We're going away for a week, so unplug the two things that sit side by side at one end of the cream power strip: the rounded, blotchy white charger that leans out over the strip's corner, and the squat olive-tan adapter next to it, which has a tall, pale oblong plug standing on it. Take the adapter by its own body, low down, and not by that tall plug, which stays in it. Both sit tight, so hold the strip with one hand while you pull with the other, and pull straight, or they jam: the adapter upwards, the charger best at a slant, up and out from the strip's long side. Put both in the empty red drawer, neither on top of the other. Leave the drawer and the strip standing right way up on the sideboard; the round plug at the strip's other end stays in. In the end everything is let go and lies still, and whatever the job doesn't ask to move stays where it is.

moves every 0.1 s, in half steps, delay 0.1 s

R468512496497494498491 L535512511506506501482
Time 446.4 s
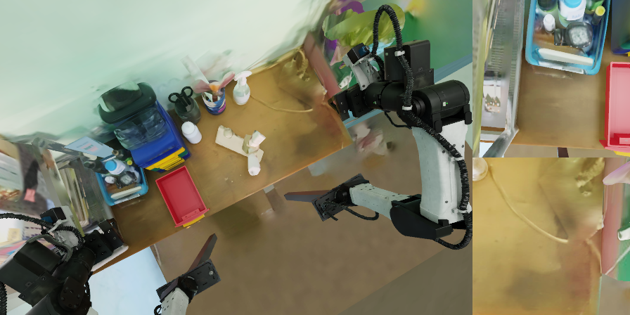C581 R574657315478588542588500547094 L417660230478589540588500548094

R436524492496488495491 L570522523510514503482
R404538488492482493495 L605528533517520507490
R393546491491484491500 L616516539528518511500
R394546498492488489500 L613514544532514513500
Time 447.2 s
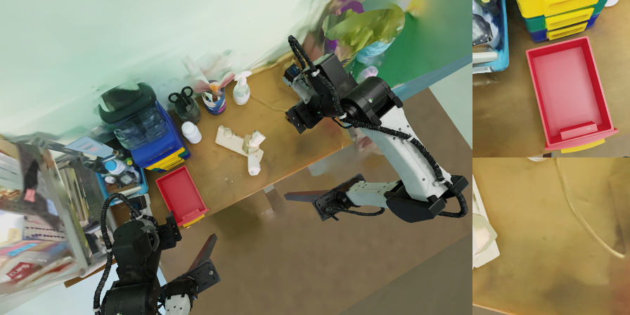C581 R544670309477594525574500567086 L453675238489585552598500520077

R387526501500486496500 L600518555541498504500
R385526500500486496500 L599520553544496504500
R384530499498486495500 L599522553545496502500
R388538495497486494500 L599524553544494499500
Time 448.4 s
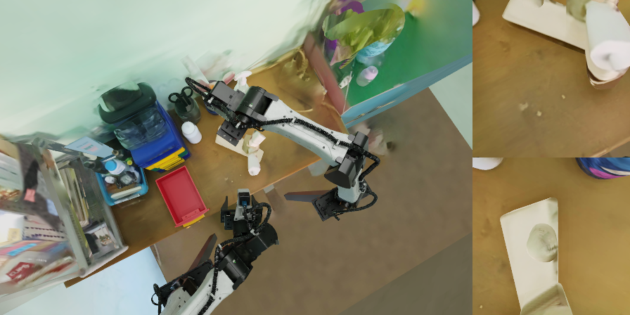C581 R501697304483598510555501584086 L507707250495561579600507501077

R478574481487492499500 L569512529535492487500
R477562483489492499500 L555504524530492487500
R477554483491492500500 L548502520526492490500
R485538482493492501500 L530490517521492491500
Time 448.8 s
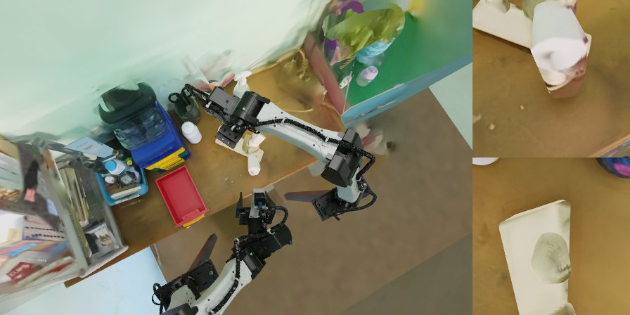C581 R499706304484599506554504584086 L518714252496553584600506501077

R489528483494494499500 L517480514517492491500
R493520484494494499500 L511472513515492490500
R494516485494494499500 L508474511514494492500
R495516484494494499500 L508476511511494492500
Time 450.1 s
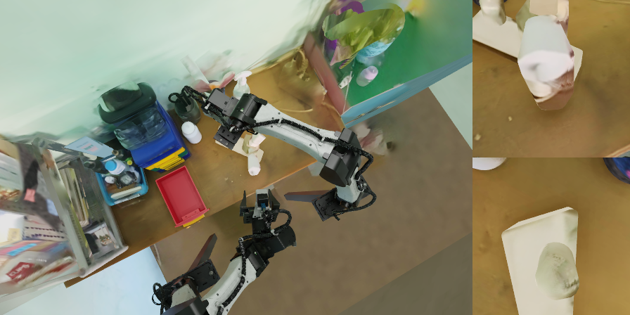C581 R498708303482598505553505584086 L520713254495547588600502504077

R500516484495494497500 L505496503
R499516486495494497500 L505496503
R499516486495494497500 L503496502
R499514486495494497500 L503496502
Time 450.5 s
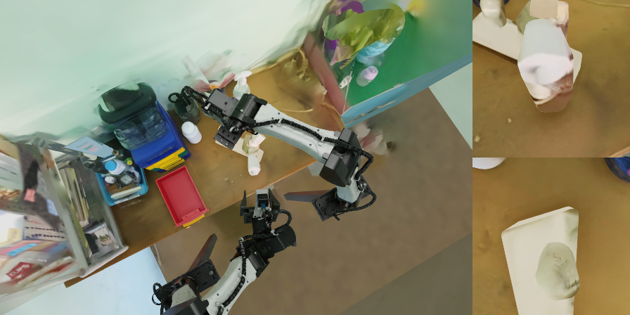C581 R498708303482598505553505585086 L520713254495546588600502504077

R499514486495494497500 L503496502
R499514486495494497500 L503496502
R499514486495496497500 L503496502
R499514486495496497500 L503496502
R499514486495496497500 L503498502
R499514486495496497500
R499514486495496497500
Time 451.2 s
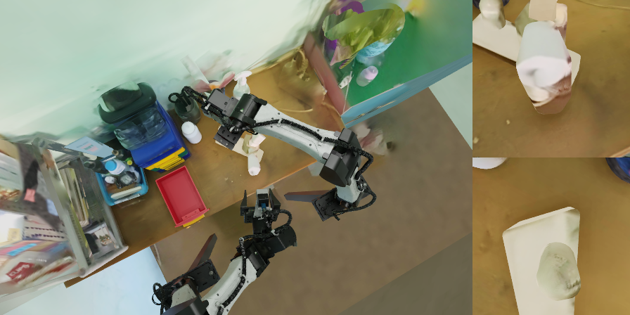C581 R498708303482598505553505585086 L520712254495546589600501504077

R501514487495496497500
R501514487495496497500
R500512488495496497500
R499510493
R499510493
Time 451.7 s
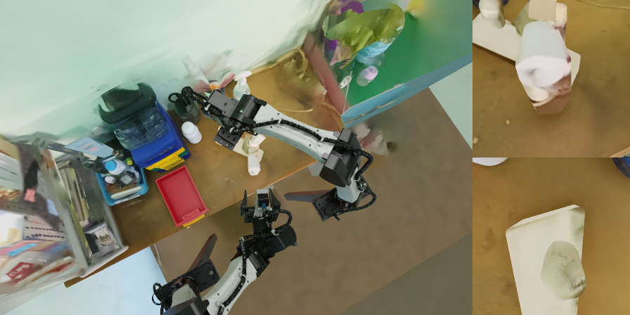C581 R498709302482598504552506585086 L521713254495546589600502504077

R499508493
R499506493
R499506493
R501506494
R499506493
R501506494
R500506496
R500506496
R500504496
R500504496
R500504496
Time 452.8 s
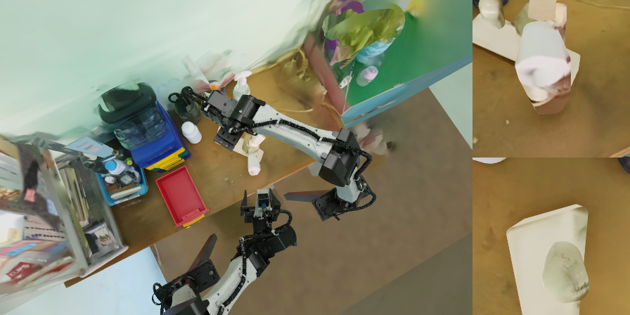C581 R498710302483598503552507585086 L521713254495546589600501504077

R500502496
R502526492495500493500 L498504524504500500500
R503548490492500486500 L497508546509498500500
R504568489489500483500 L493514570515498502500
R505572487488500480500 L488510583519498499500
R504560489491502483500 L492502585520500497500
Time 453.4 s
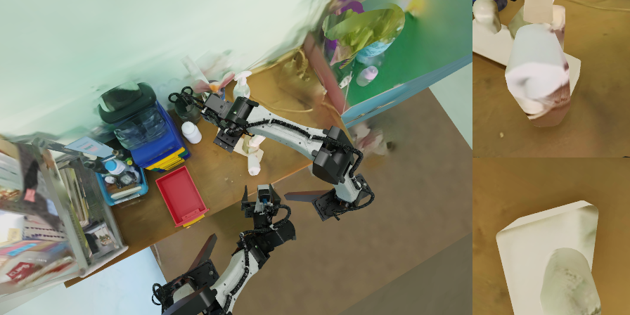C581 R498718301489599499552506585086 L520716260494543590600504505077

R501548489492502486500 L499496580521502496500
R499536493494502490500 L506492572520504493500
R497530496494504490500 L509492567518506492500
R497522498495504493500 L507494557516508493500
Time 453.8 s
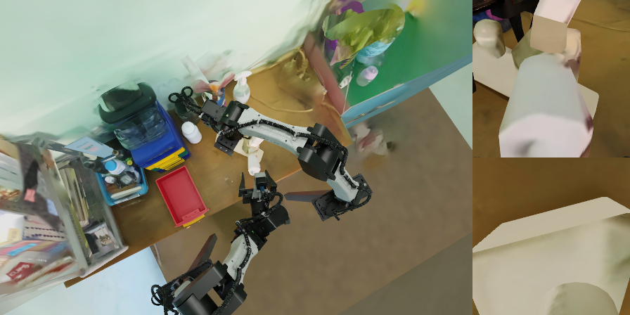C581 R499728299497600495551506586086 L519718271490534593600505509077

R495518497497504494500 L506494551513508493500
R500508496497504494500 L505494544510508494500
R501506494497504494500 L505496540507508495500
R503506495497504494500 L505496528505508496500
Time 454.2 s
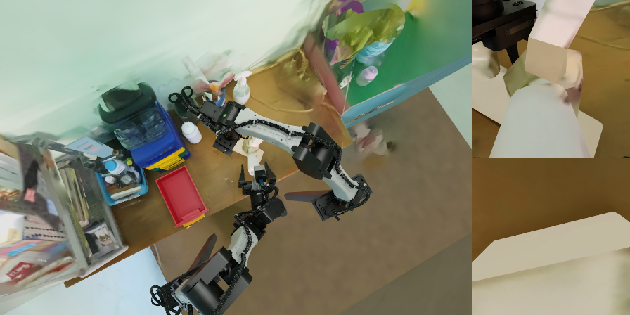C581 R498730300498600494552506585086 L518718278490528595600504509077

R504506493496504495500 L505498519503508495500
R504506493496504495485 L505500512500508496482
R504506493496504495485 L504502509500508496482
R504504493496504495492 L502504508499506497490
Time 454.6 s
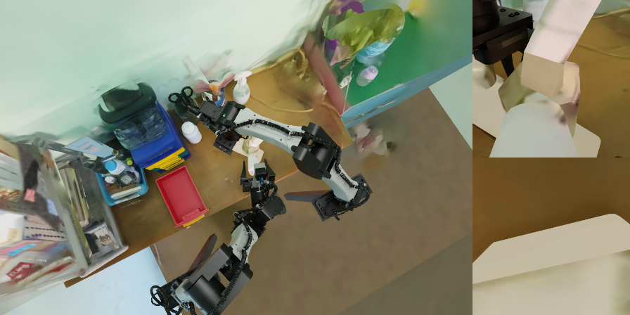C581 R498730300498600494552506585075 L519717280491526596600503508064

R504504493497504496500 L502506508499506497500
R504504493497504496500 L501506507499506497500
R504504493496504495500 L501506507497506496500
R504504493496504495460 L501504507497506496460
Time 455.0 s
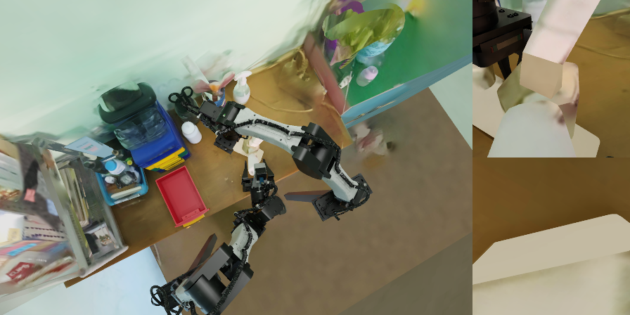C581 R498730300498600494552506585071 L519718280491526596600503508059

R504504493497504496460 L501504507497506496460
R505504496498504495460 L502504508497508496460
R505504496498504495460 L503504506497508496460
R505504496498504495460 L503504506497508496460
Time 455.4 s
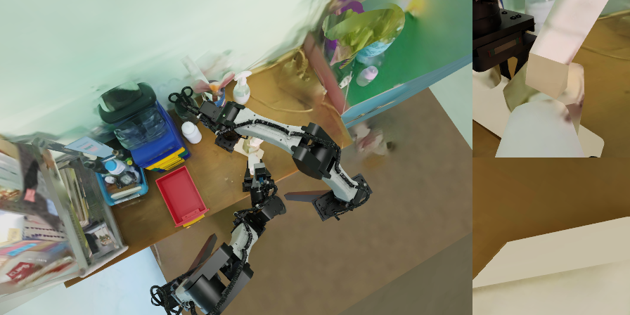C581 R498730299498600493551507585061 L519717280490526596600503509041

R505504496498504495490 L503504506497508496490
R505504496498504495490 L503504506497508496490
R505504496498504495490 L503504506497508496490
R505504496498504495490 L503504506497508496490
R506504494498504495490 L504506505497506498490
R507504492497504496490 L505504503498506499490
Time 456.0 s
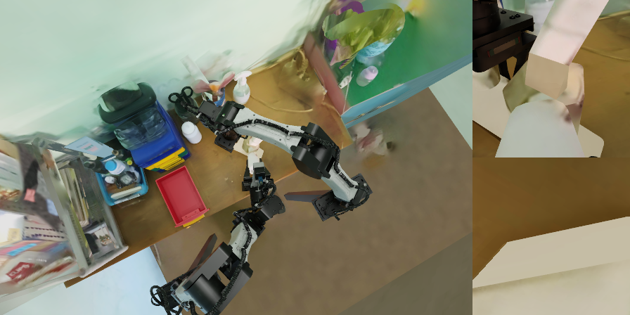C581 R498730300498600494551506586061 L518717280491526596600502509041

R507504492496506495490 L506504501498506499490
R507504492496506495490 L506504501498506499490
R507504492496506495490 L506506501498506499490
R508504490496506495490 L507504499498506499490
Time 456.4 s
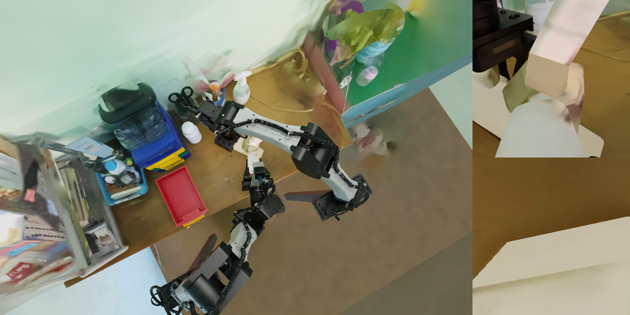C581 R497730300499600494551506586061 L518717281491526596600502509041

R508504490496506495490 L507504499498506499490
R508504490496506495490 L507504499498506499490
R508504490496506495490 L507504499498506499490
R518530492495502488490 L502494501501502498490
R529556493495498484490 L497484501506498497490
R541572493495494476490 L495466502511494492490
R552588492493492471490 L493450501515490490490
R553588495495488472490 L490432501522486485490
R555586501498486471490 L488416500527484481490
